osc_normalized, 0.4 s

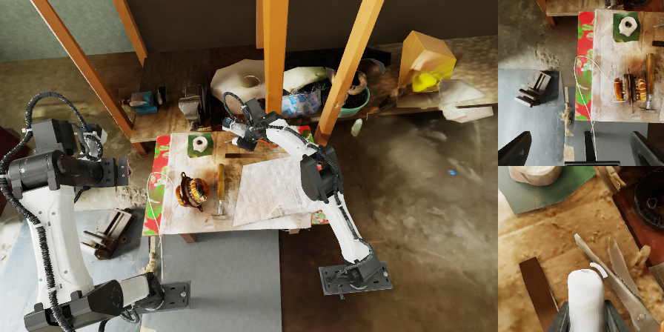R 522 3 35, 31 42 -85, 88 -46 9, 30. L 275 350 302, 47 -1 -88, -2 -100 0, 94. Camera -85 8 904, 50 -2 -87, -9 -100 -3

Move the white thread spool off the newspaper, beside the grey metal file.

[0.000, 0.001, -0.010, 0.005, -0.002, 0.002, 0.89, 0.000, 0.000, 0.000, 0.000, 0.000, 0.000, -1.00]
